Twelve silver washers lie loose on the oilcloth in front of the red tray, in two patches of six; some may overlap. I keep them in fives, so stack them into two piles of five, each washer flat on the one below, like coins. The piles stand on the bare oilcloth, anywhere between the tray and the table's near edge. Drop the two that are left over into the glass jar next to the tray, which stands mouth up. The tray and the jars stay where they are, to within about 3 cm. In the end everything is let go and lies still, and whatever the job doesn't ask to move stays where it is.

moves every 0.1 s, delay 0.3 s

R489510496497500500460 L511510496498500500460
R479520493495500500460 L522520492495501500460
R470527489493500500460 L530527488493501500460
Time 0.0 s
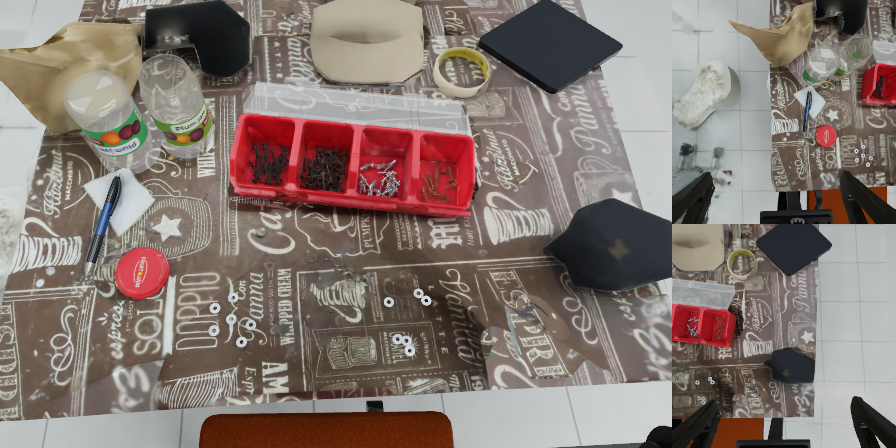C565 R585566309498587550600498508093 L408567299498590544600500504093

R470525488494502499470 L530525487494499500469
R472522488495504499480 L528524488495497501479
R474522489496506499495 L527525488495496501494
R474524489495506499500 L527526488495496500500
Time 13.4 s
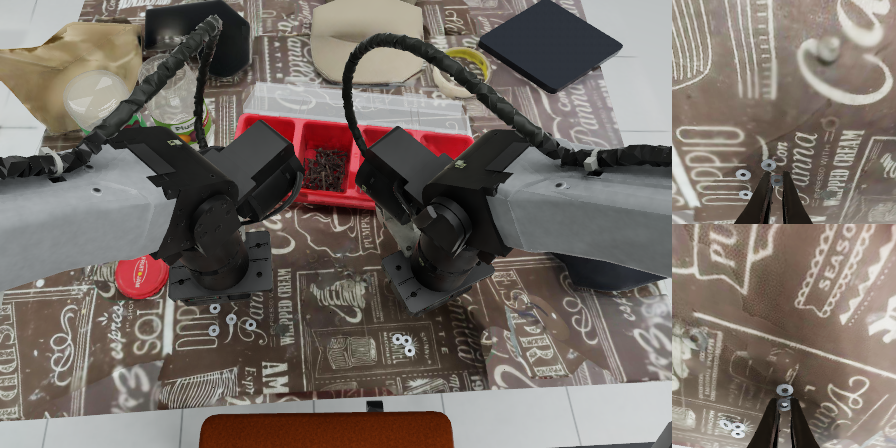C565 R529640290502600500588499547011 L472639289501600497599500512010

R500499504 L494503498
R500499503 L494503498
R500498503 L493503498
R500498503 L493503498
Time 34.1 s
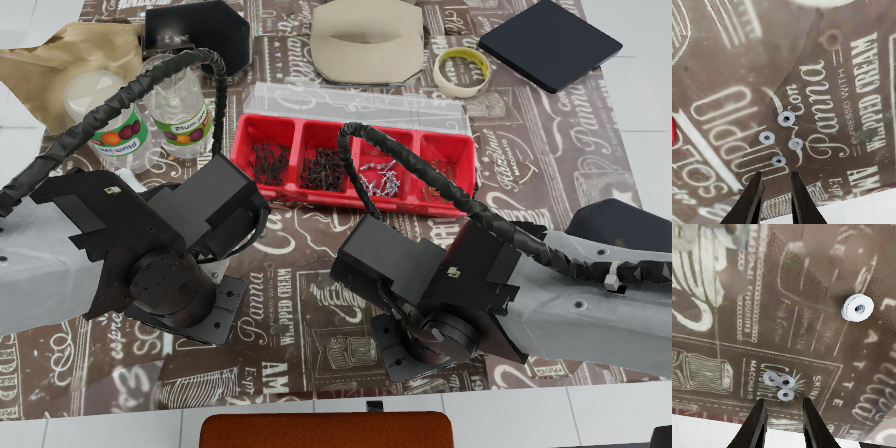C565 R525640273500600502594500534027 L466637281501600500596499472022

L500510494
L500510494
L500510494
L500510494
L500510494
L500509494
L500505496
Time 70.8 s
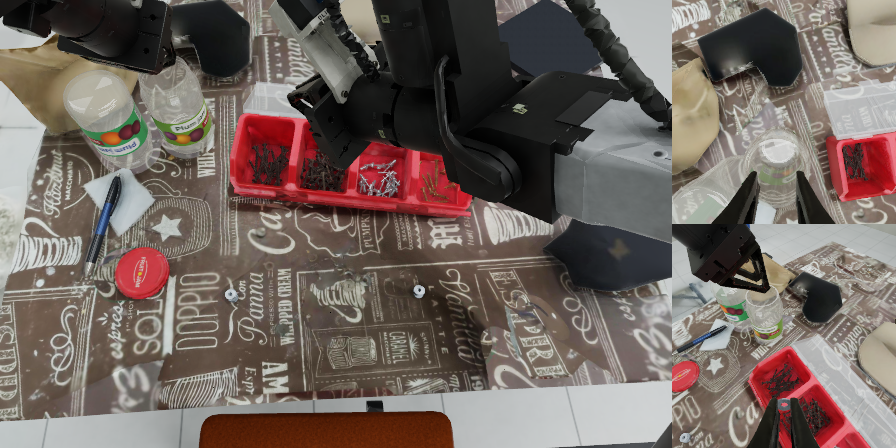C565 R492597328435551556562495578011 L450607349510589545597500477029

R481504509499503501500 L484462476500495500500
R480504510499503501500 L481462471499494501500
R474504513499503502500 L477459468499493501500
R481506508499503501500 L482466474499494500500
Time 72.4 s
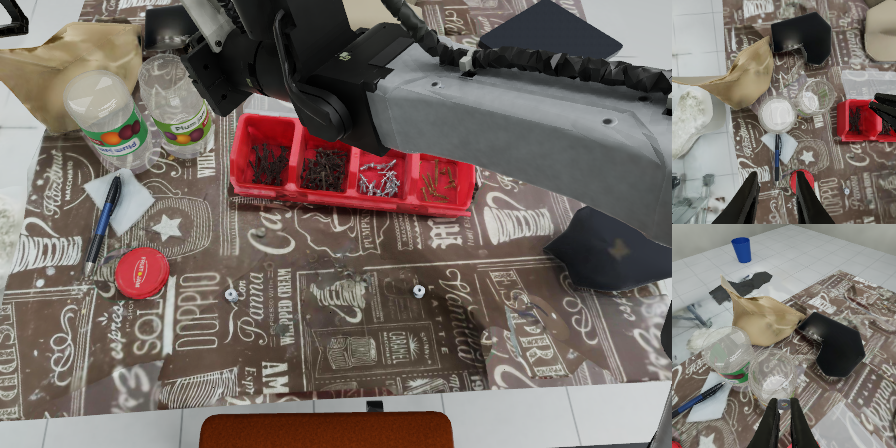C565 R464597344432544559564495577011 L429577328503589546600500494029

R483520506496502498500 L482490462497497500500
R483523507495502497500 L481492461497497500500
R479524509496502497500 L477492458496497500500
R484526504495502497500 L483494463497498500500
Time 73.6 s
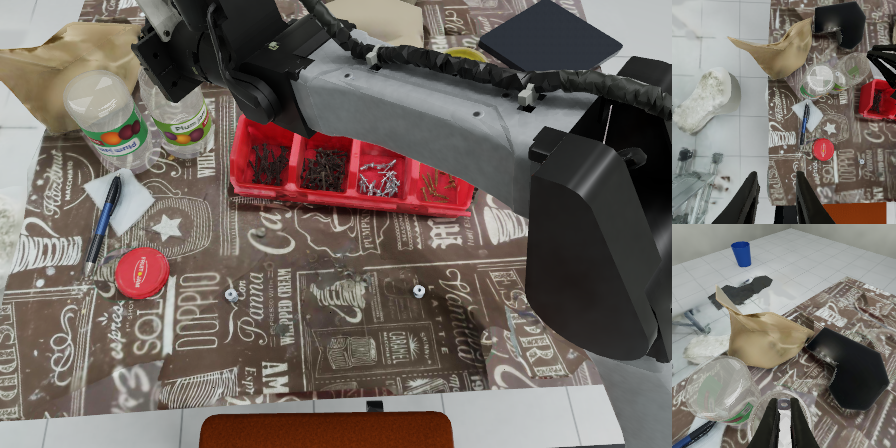C565 R451601351432542560564495577011 L410566307497589546600500505029

R500515496496502497500 L499502481
R500515496496502497500 L500502481
R500515497497502497500 L502502484
R500513498497501498500 L504503486497501499500
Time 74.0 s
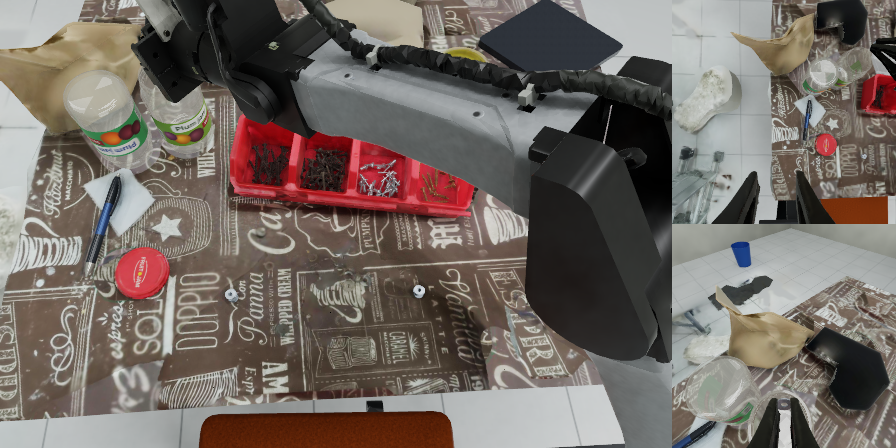C565 R451601351432542560564495576011 L407566304497589545600500505029

R500513498497501498500 L505504488497501499500
R500513498497501498500 L505503489
R500513498497501498500 L504503490
R500513498497501498500 L504503490
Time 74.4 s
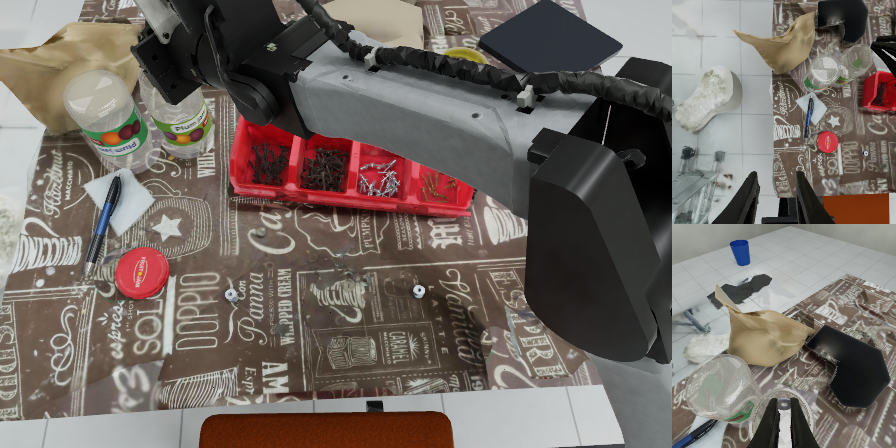C565 R451601350433543560565495576011 L406565302498589546600500504029

R500513498497501498500 L504503490
R500512498498501498500 L504503490
R500508498 L504503490
R500503499 L504503490
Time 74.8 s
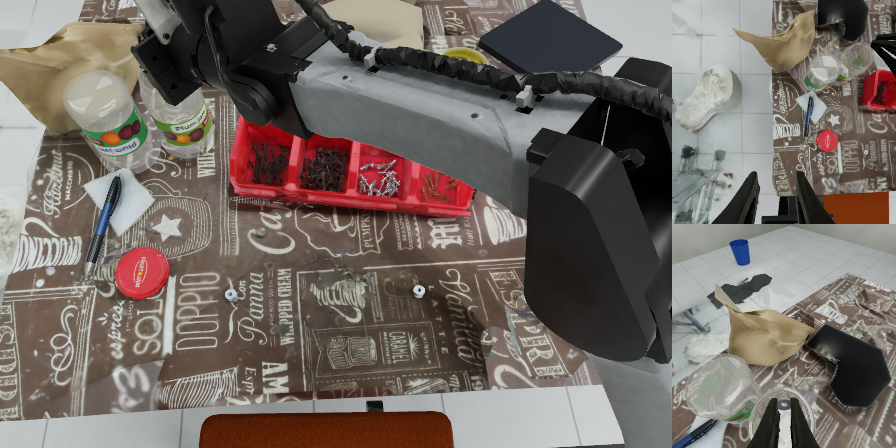C565 R451602350433544560565496576011 L407565302498589545600500504029

L504503490
L504502491
L503502494
L502501497
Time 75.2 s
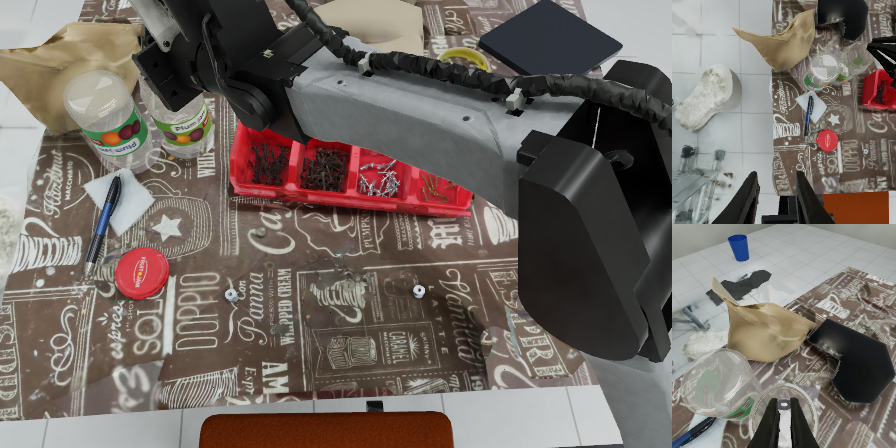C565 R451604350434545560565496576011 L407566301498589545600500504029

L501502499
L501502499
L501502499
L501502499
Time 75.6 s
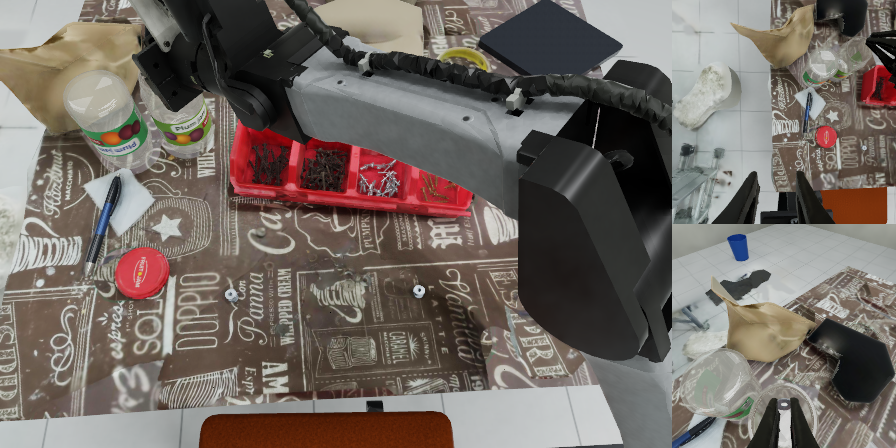C565 R451604350434545560565496576011 L407566300498590544600500504029

hold
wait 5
R500501499500500500520
R500501499500500500520
R500501499500500500512
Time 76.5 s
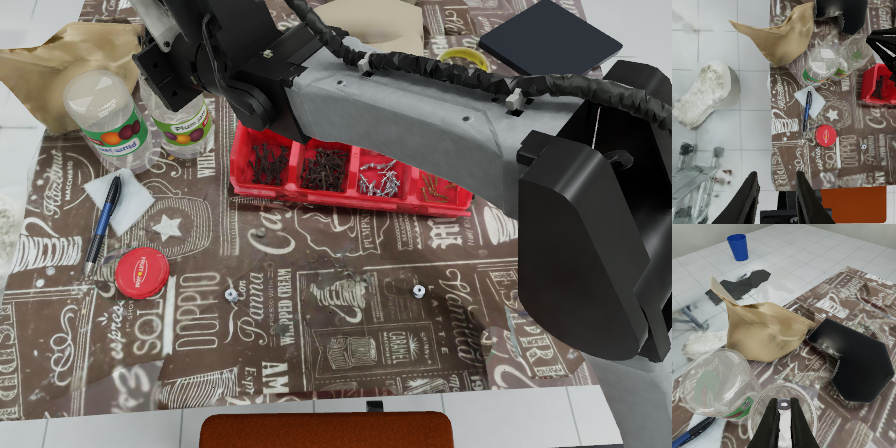C565 R451604350434545560565496576011 L407566299499590544600500504029

hold
hold
hold
hold
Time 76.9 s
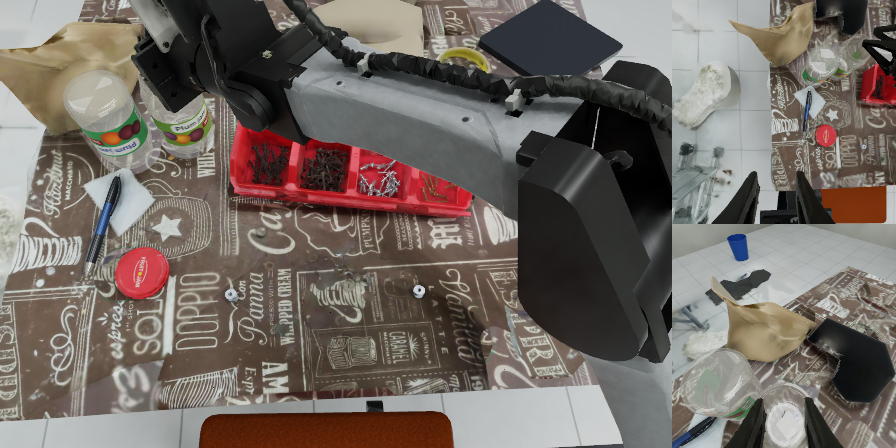C565 R451604350434545560565496576030 L407566299499590544600500504029

hold
R507484495
R513468490
R523457481
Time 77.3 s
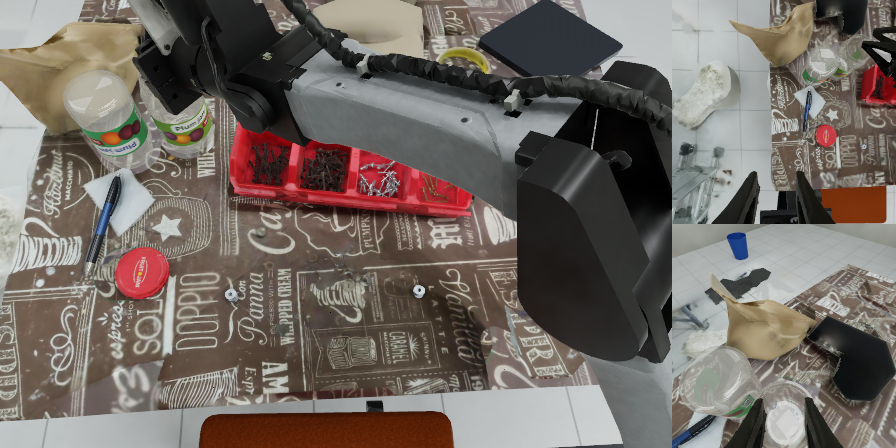C565 R451605350434546560565496576030 L407566299499590544600500504029

R531441474502500503500
R529441476504500505500
R521451482504500505500
R515469488503500504500
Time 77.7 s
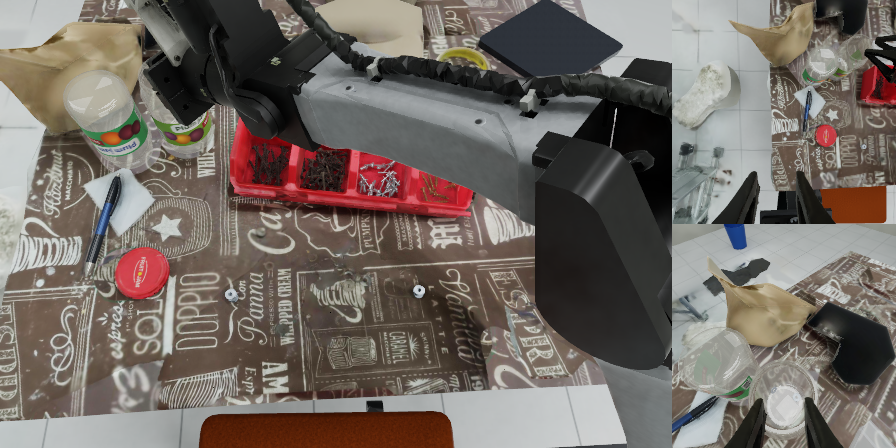C565 R455606346436550558565496576030 L407566299499590544600500504029

R511484491
R510486492
R508477494503500503500
R508469494504500505500
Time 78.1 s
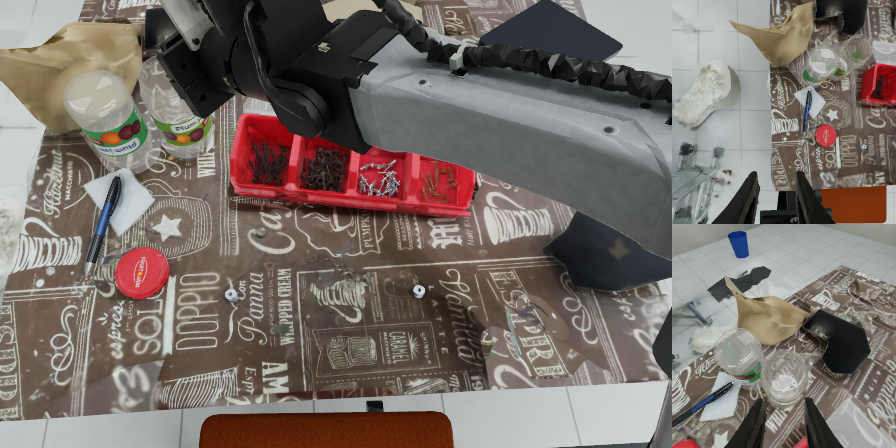C565 R462596340435548559565496576030 L407566299499590544600500504029

R508466494505500505500
R507468494504500505500
R505471497504500505500
R503474498504500504500
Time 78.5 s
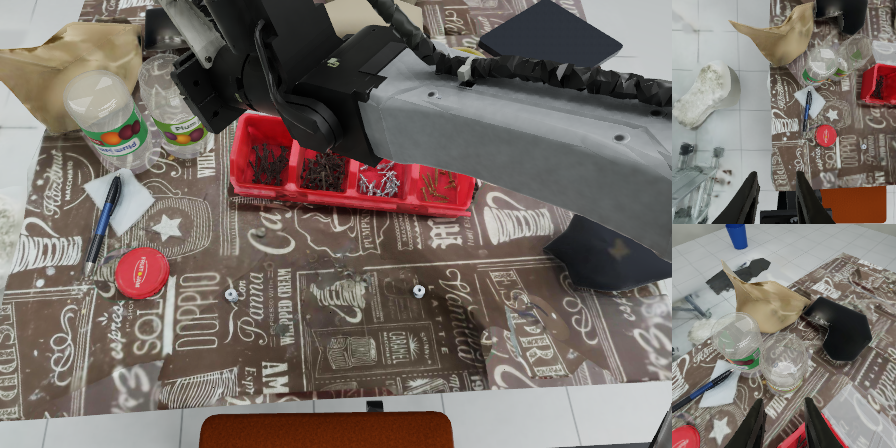C565 R465598338436551558565496576030 L407566299499590544600500504029

R502477499504500504500
R502477499504500504500
R502476499504500504500
R502475499504500504500
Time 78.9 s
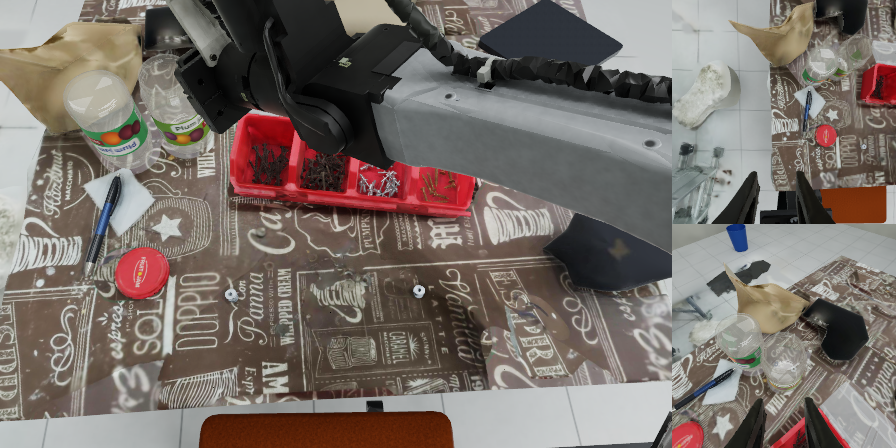C565 R466597337436550558565496576030 L407566299499590544600500504029

R501474499504500504500
R501475499504500504500
R501475499504500504500
R501474499504499505500
R501475499504499505500
R501475499504499505500
R501474499504500504500
R500500500500500500500
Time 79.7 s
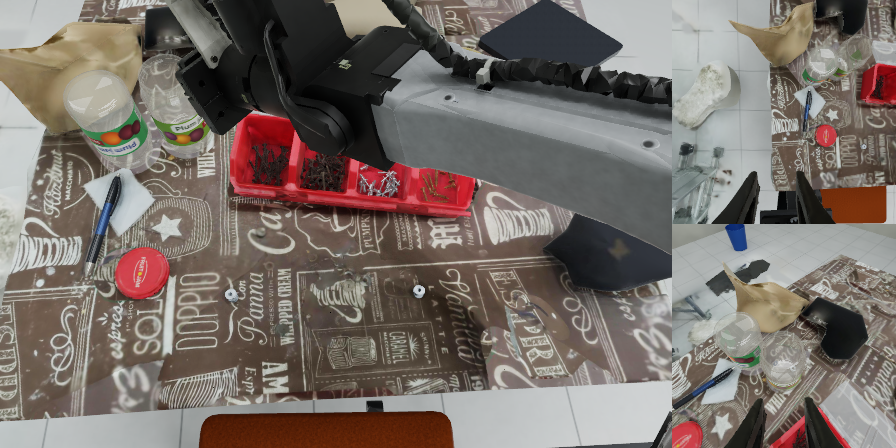C565 R466597337436550558566496575030 L407566299499590544600500504029

hold
hold
hold
hold
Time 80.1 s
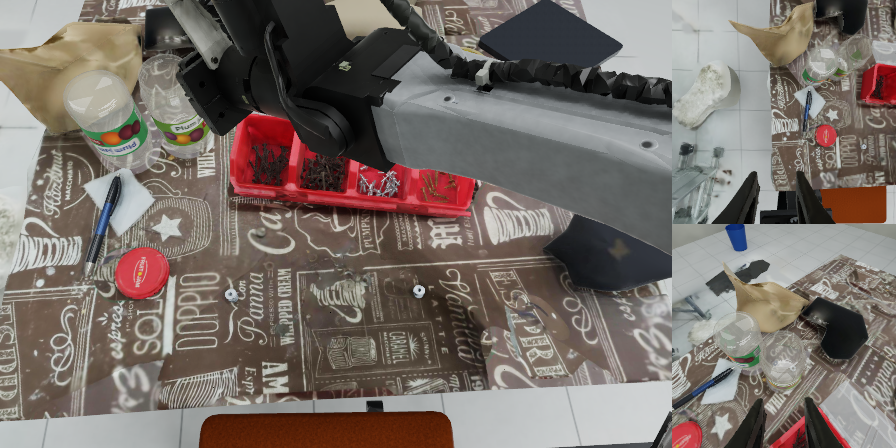C565 R466597337436550559566496575030 L407566299499590544600500504029

hold
hold
hold
hold
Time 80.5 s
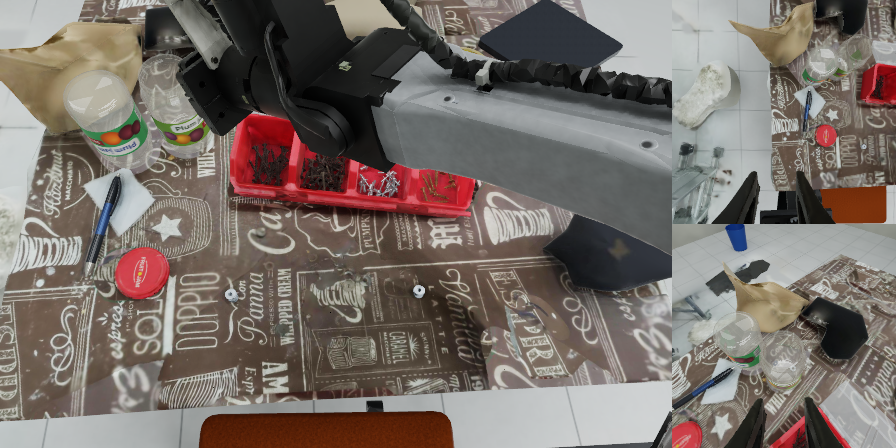C565 R466597337436550559566496575030 L407566299499590544600500504029

hold
hold
hold
hold
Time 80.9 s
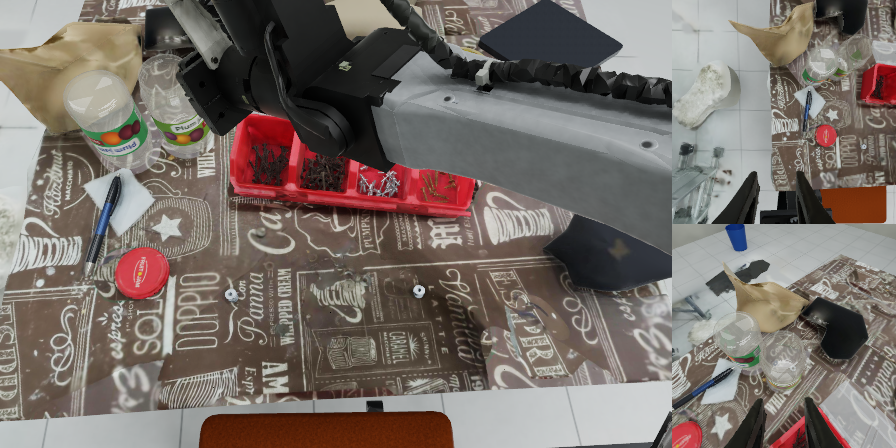C565 R466597337436550559566496575030 L407566299499590544600500504029

done
